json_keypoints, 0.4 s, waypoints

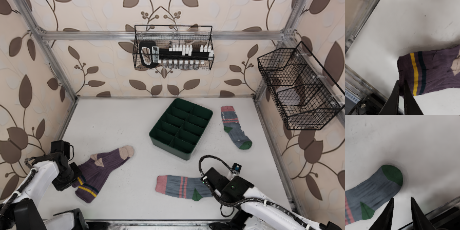R 144 -274 67, 40 -22 -89, -48 -88 1, 33. L 180 385 67, 10 21 -97, 71 -70 -8, 8. Camera -139 -60 892, 64 1 -77, 1 -100 -1
{"right": {"points": [95.8, -246.9, 173.4, 156.4, -250.6, 66.7, 131.4, -296.8, 67.0]}, "left": {"points": [168.7, 359.0, 183.9, 190.6, 374.9, 66.2, 170.4, 394.7, 68.5]}}

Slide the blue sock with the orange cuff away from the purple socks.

{"right": {"points": [95.7, -246.7, 173.4, 156.5, -250.2, 66.6, 131.2, -296.9, 67.0]}, "left": {"points": [173.6, 359.3, 188.4, 195.9, 378.0, 71.5, 181.6, 392.0, 72.7]}}
